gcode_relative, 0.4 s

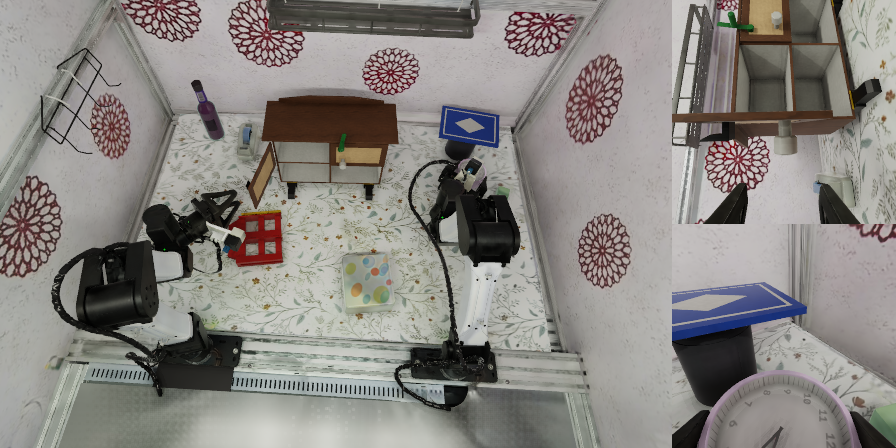R 513 -382 76, 83 -55 -8, -55 -83 -4, 82. L 341 252 145, 74 -67 -8, -5 6 -100, 45. Camera -122 -21 935, 46 1 -89, 5 -100 1

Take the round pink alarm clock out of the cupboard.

T1 G91 G1 X-0.8 Y0.1 Z-20.4 A0.0 B0.8 C0.3 S69.9
T2 G91 G1 X0.0 Y0.0 Z0.0 A0.0 B0.0 C0.0 S45.8
